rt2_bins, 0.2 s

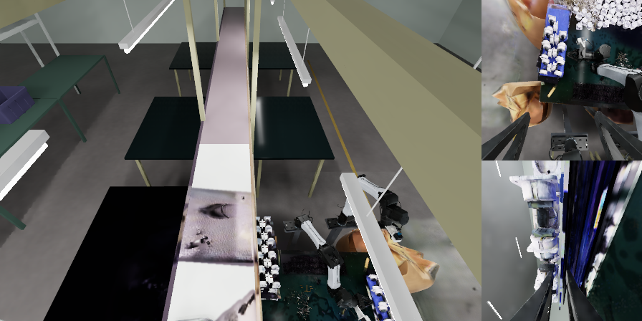R 513 153 74, 10 99 1, 4 1 -100, 21. L 275 205 410, 48 -1 -88, -1 -100 1, 95. Camera 825 -648 1657, -70 5 -71, 8 100 0

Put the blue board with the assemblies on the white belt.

0 129 131 128 128 128 129 199 128 128 128 128 128 128 0
